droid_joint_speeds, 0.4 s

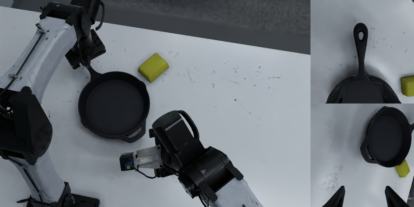R joints 46 68 52 -43 -7 -65, 190 1 155, 26 45 -85, 86 30 42, 65. L joints -1 113 99 -66 -11 -45, 417 254 134, 18 19 -97, 71 -71 -1, 57. Camera 58 -25 811, 35 7 -93, 19 -98 0

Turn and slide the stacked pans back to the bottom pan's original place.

[0.00, 0.00, 0.00, 0.00, 0.00, 0.00, 0.31, 0.00, -0.01, -0.01, 0.01, 0.01, 0.00, 0.40]
